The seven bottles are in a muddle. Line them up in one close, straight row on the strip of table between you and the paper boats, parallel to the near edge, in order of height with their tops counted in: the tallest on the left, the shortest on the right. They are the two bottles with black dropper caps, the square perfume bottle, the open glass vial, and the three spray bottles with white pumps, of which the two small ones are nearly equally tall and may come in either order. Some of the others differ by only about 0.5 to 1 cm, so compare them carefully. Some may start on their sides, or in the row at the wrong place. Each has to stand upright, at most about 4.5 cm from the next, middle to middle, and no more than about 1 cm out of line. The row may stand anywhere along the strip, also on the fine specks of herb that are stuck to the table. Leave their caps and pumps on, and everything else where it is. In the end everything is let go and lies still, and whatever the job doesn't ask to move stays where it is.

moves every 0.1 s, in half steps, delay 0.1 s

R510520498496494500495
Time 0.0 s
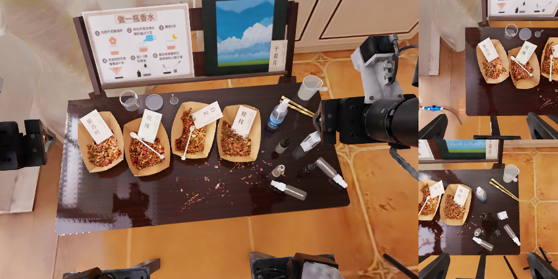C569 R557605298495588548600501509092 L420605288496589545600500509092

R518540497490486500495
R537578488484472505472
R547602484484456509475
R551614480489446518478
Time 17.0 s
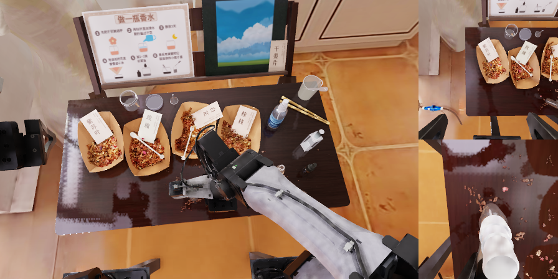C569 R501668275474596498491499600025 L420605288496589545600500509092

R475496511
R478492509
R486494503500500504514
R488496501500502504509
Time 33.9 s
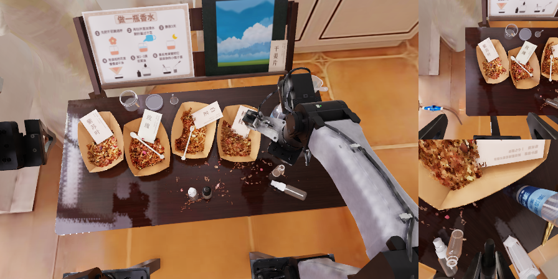C569 R544653301506597521547478586018 L420605288496589545600500509092

R420486370495488520490
R427520379491490522490
R432538401491492524490
R453552436493498522490
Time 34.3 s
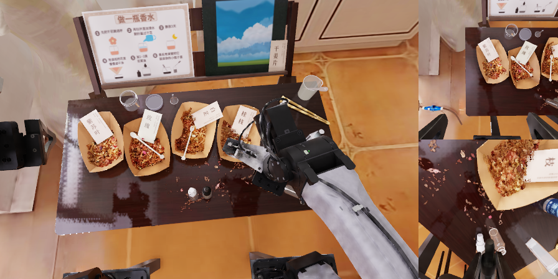C569 R534654285500598521540481590018 L420605288496589545600500509092

R466558464497500520490
R472546495503502518490
R474532509507502516490
R475510515509500514490
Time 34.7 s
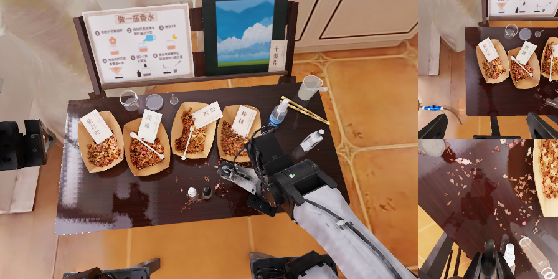C569 R532664276497599515540487591018 L420605288496589545600500509092

R477500513507500512490
R480494509503500512490
R482494505502500510490
R484494501502500510490
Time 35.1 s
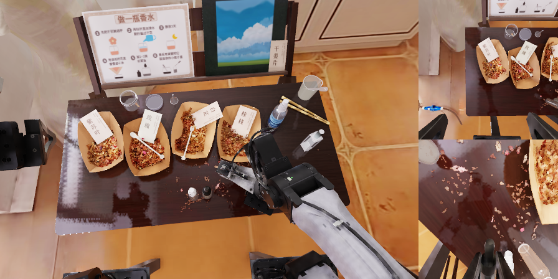C569 R530666278495598519541485590018 L420605288496589545600500509092

R486494501502500510490
R486494501500500510490
R486496499500498508490
R486496499500498508490
R486494499500498508490
R486494499500500508490
R486494501500500508490
R486496501500500508490
R488496501500498508490
R488494501500498508490
R482506501494496506490
R476518503486494501490
R474530503480494499490
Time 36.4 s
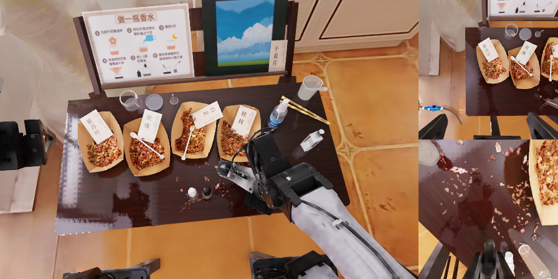C569 R530668277496599515540488591018 L420605288496589545600500509092

R472528507480494497490
R471518513486496501490
R471512517488496501490
R477508515490498504490
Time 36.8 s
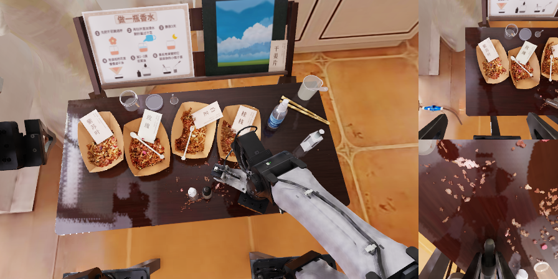C569 R529674276501600504537496593018 L420605288496589545600500509092

R479506511492500504490
R484504507494500504490
R486502503494500506490
R486504499494500506517
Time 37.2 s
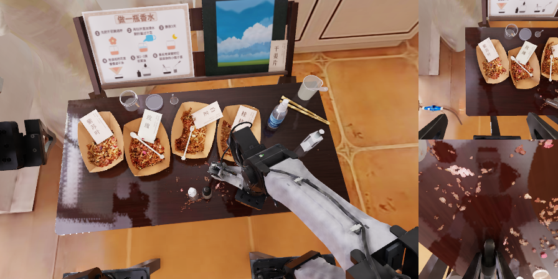C569 R528675278503600501537498593018 L420605288496589545600500509092

R488504497496500506517
R490506496494500504522
R490502492494500506510
R500492494492500492505
